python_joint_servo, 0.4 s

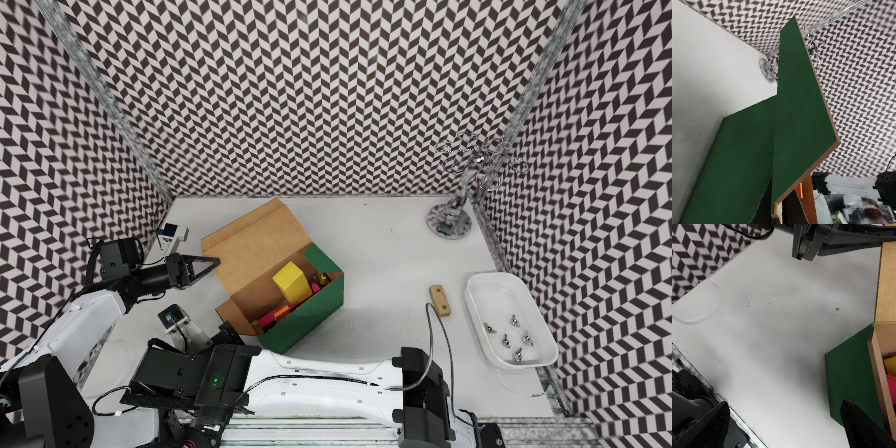R joints 84 118 114 -50 29 33, 137 204 205, 52 45 -72, 67 -75 1, 81. L joints 17 79 48 -16 79 -16, 321 230 216, 40 -91 -14, -36 -30 89, 4. Camera -42 -53 797, 64 0 -77, 0 -100 -1
right.servo_j([1.468, 2.063, 1.984, -0.867, 0.508, 0.568])
right.gripper.move(0.081)
left.servo_j([0.289, 1.387, 0.842, -0.278, 1.379, -0.277])
left.gripper.move(0.004)

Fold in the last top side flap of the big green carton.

right.servo_j([1.327, 1.842, 1.658, -0.689, 0.433, 0.455])
right.gripper.move(0.082)
left.gripper.move(0.000)
